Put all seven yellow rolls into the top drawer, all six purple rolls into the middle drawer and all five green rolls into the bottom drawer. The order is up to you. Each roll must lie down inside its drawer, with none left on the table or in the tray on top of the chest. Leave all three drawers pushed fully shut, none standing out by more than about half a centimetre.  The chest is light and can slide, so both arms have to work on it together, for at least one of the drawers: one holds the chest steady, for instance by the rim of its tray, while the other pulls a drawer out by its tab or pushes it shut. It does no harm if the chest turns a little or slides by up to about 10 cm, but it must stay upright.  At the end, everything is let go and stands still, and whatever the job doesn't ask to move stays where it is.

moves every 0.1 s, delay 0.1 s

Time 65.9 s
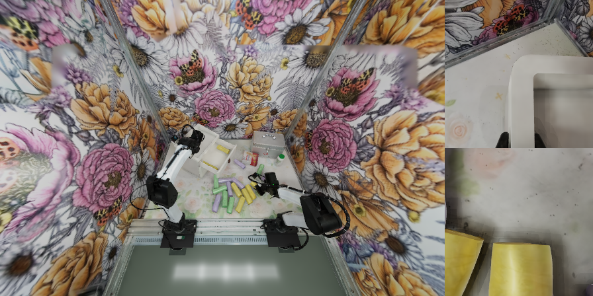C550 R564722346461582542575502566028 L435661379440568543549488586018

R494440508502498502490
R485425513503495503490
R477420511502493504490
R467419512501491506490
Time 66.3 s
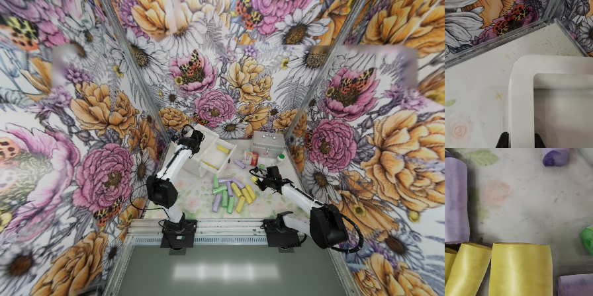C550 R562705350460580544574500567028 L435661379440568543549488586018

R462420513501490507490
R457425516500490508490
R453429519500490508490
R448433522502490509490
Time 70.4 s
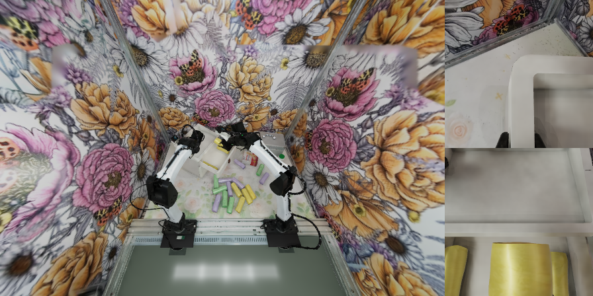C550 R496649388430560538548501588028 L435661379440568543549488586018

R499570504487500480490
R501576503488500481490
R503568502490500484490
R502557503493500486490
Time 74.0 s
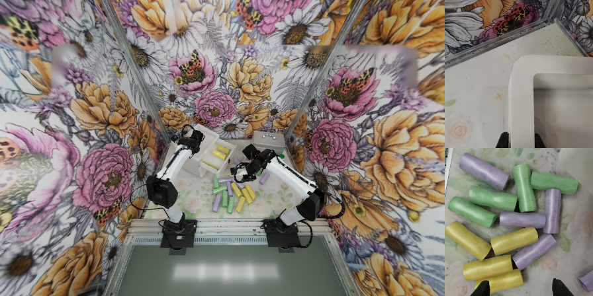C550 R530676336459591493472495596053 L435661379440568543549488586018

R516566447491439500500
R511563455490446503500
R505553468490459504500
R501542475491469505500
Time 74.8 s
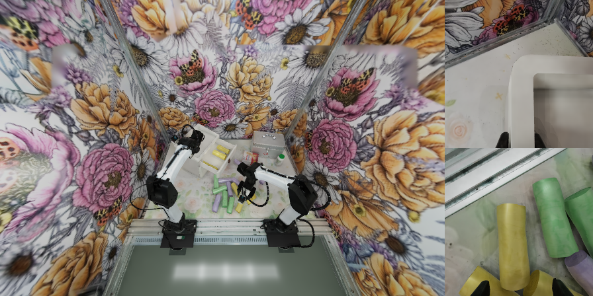C550 R534704318475589463413497549053 L435661379440568543549488586018

R506505488492498496500
R507505488491499496500
R507504488492499496500
R507502490494499496500
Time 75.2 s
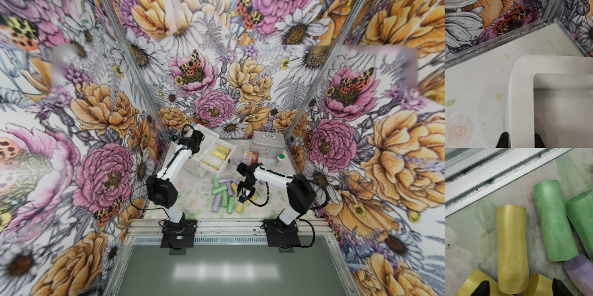C550 R534705318476589460412497548053 L435661379440568543549488586018

R505500493496500497500
R504500496497500498500
R502500498
hold
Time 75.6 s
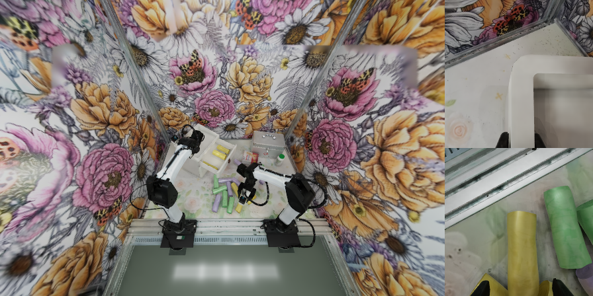C550 R535705315478587456412502547053 L435661379440568543549488586018

hold
hold
R499500502
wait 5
R494513495
R488526489501498500500
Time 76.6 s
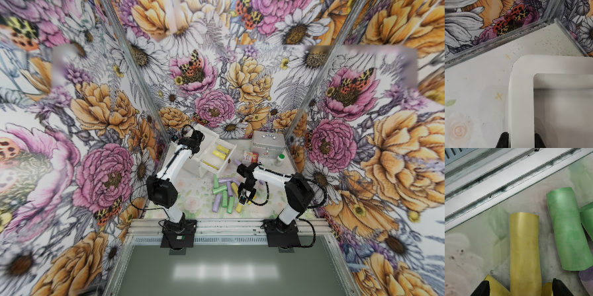C550 R535705315479587455412503547053 L435661379440568543549488586018

R487538486
R486543488
R488536496503501502500
R489529500504502503500
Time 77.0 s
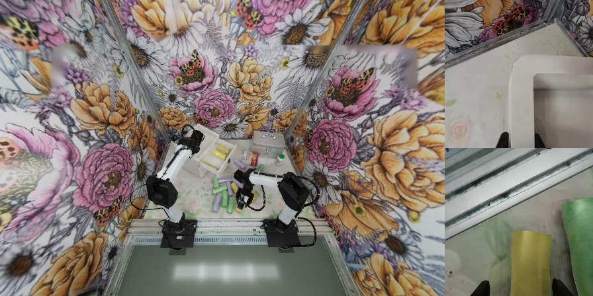C550 R534716310483587453410506544053 L435661379440568543549488586018

R490520503504502504500
R492516502503501503500
R493510501
R495506500
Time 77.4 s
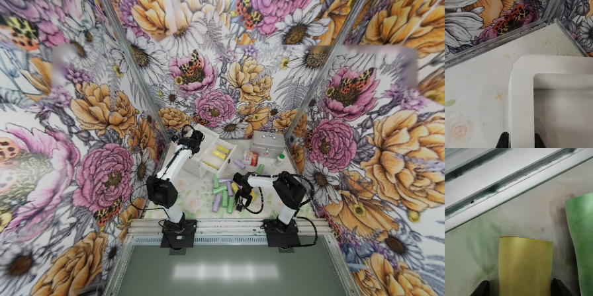C550 R532722310481587455411503545053 L435661379440568543549488586018

R497504499
R498504498
R499503497500501500460
R499502497500501500460
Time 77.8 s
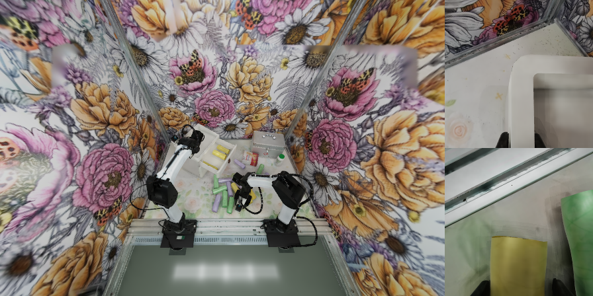C550 R531723311480588456411501545044 L435661379440568543549488586018

R499500498499501500475
R499498498500500500486
R500496498500500500486
R500495499500500500486
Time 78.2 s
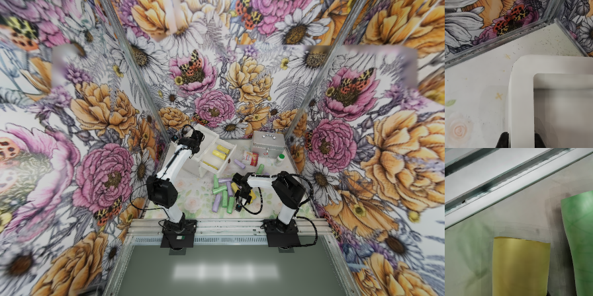C550 R531723310480588456411502545024 L435661379440568543549488586018

R498485496
R496475492
R494464490501502500490
R492455492502504501490
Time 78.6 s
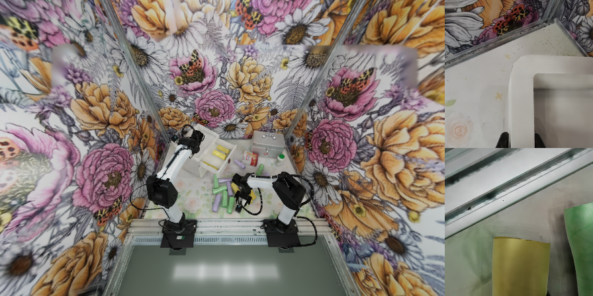C550 R531721308481587456411503545024 L435661379440568543549488586018

R493442504504512501490
R496432513505520500490
R496422525506529500490
R497419533507535500490
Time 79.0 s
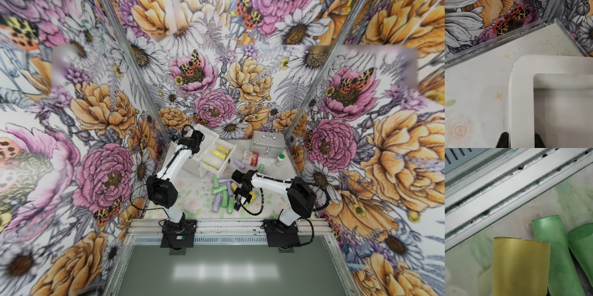C550 R527705309473589462416498554024 L435661379440568543549488586018

R496421542506541500490
R495425546504544501490
R490429551503546504490
R487431554502547508490
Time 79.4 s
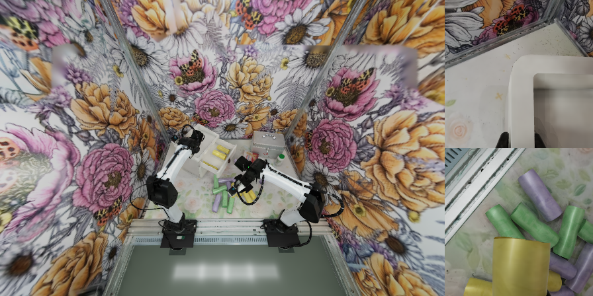C550 R522680322458589480441490580024 L435661379440568543549488586018

R481435558501548511490
R476440563499548514490
R469446568498546517490
R464447574498545520490
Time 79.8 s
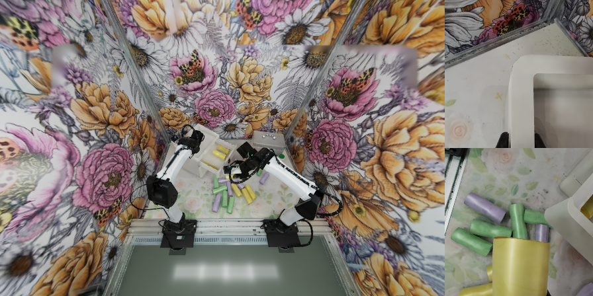C550 R515661337445584501482487597024 L435661379440568543549488586018

R458451578498543523490
R455454580499541526490
R456466575500535525490
R458474571501530524490
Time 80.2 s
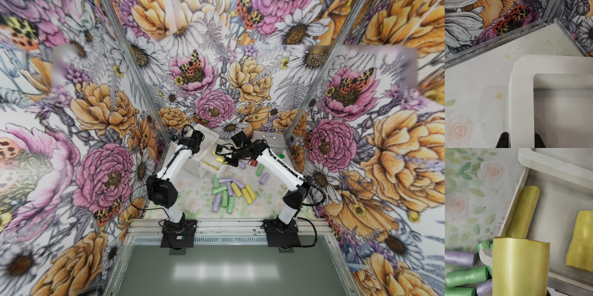C550 R501652356435574518521495598024 L435661379440568543549489586018

R468483557503524521490
R476489545505519518490
R487484531507514514490
R493480524508510511490
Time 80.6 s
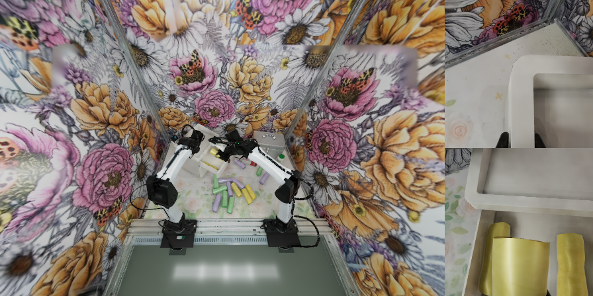C550 R492655369431567528541504591024 L435661379440568543549489586018

R497475521509507509490
R499476518509505507490
R500479516509504505490
R500480515508504505490
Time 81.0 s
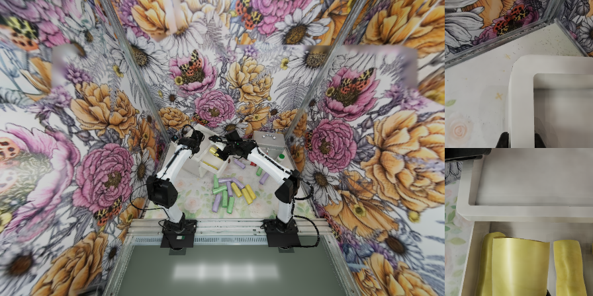C550 R491655371430564531545506589024 L435661379440568543549489586018

R500481512508503504490
R500484509506502504490
R501486506504502503490
R502489503503501502490
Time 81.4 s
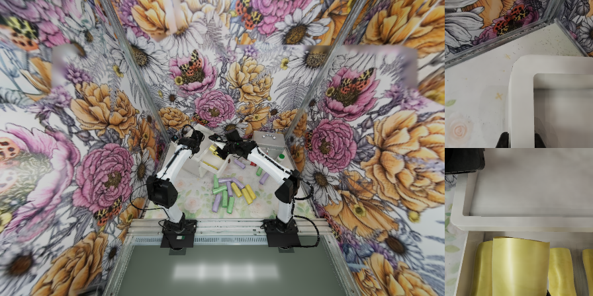C550 R490652374429561536547502588024 L435661379440568543549489586018

R502491501
R501492499
R501493498
R501493498
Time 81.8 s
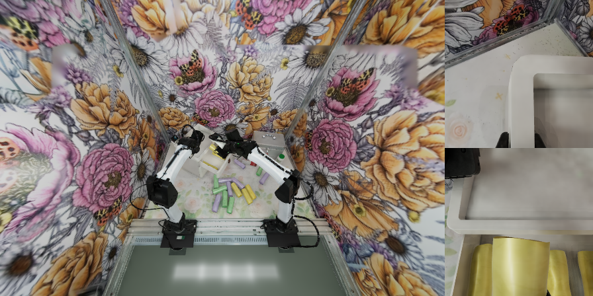C550 R490652375429560537547502588024 L435661379440568543549489586018

R501494498
R500497499
hold
R500503500
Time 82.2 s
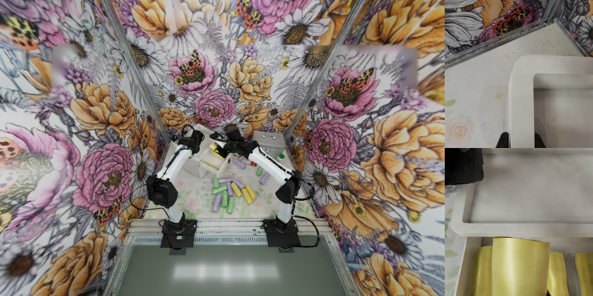C550 R490649374428558538547501588024 L435661379440568543549489586018

R500503500
R500503500
R500503500
R500503500
R500503500
R500503500
R500503499
R498518500496500495490
R496534501494500490490
R493550503491500486490
R492567504489500482490
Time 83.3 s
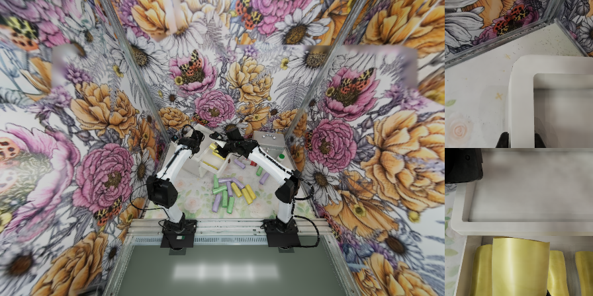C550 R490651375429560537548501588024 L435661379440568543549489586018

R494570502489500481490
R495564498490500482490
R495549495492499485490
R495538495494499488490
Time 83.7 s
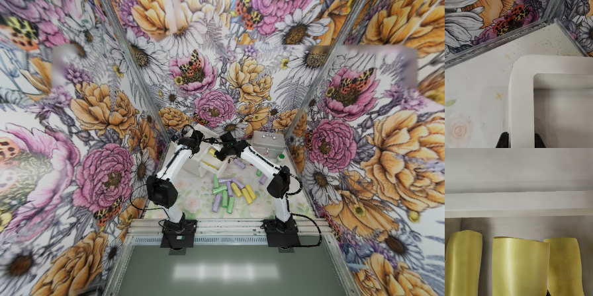C550 R489668377440574531549503587024 L435661379440568543549489586018

R496534496495499489490
R497534495495499490490
R497530495496499491490
R498525494497498493490
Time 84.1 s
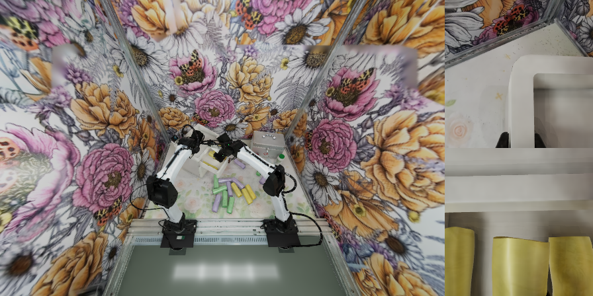C550 R489673378446579529550502587024 L435661379440568543549489586018

R497518494498498495521
R497513495498498496520
R497511495498498496515
R497510495498498496500
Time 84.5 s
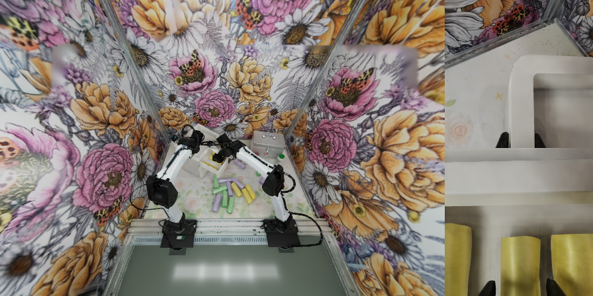C550 R489674377447580529550502587043 L435661379440568543549489586018

R500507493498499497500
R504504491498499497500
R508497489498499498500
R511488487499499499500
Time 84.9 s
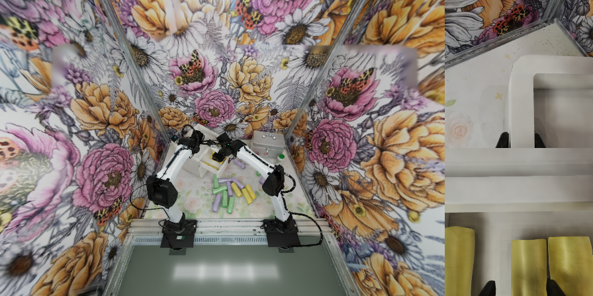C550 R489672377446579529549501587043 L435661379440568543549489586018

R515477484500499501500
R517469483501498502500
R519466482501498502511
R521467483500499502511
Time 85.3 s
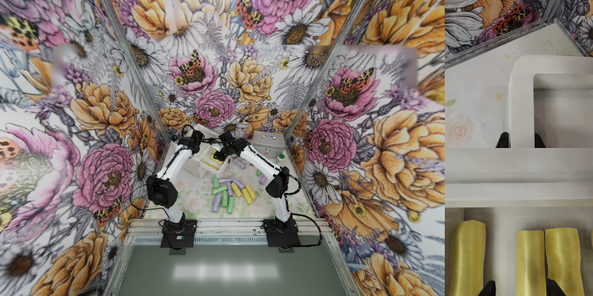C550 R492663374444577531549500587046 L435661379440568543549489586018

R529475471499502498506
R536480458499505494500
R546494441500510489500
R552508432502514486500
